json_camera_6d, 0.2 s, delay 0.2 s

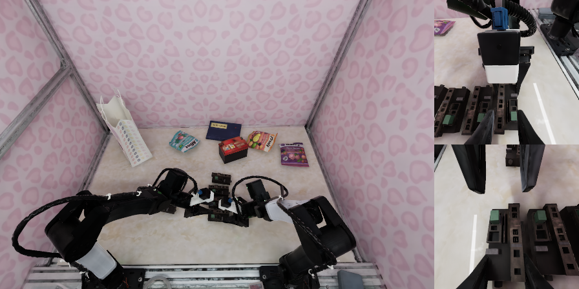R 37 293 870, -77 38 52, 8 -75 66, 41. L -28 246 824, 86 37 36, -7 77 -63, 32. Camera 880, -1 -65 -76
{"right": {"position": [0.037, 0.293, 0.870], "rotation": [-0.636, -0.547, -0.545, 0.079, -0.748, 0.659], "gripper": 0.041}, "left": {"position": [-0.028, 0.246, 0.824], "rotation": [0.508, -0.514, -0.691, -0.072, 0.774, -0.629], "gripper": 0.032}}

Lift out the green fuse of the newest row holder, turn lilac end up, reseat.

{"right": {"position": [0.041, 0.303, 0.882], "rotation": [-0.653, -0.545, -0.527, 0.090, -0.746, 0.660], "gripper": 0.000}, "left": {"position": [-0.023, 0.276, 0.849], "rotation": [0.498, -0.514, -0.698, -0.082, 0.773, -0.629], "gripper": 0.032}}
